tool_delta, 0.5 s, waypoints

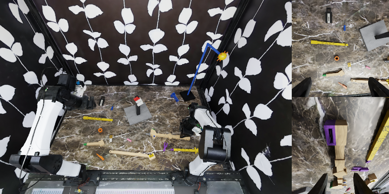R 244 826 369, -28 96 -9, -11 -13 -99, 43. L -324 600 426, 10 91 40, 99 -11 -1, 93. Camera 892, 1 77 64, 100 -1 0

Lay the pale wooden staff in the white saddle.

R503492538505500500499 L500500500500500500500
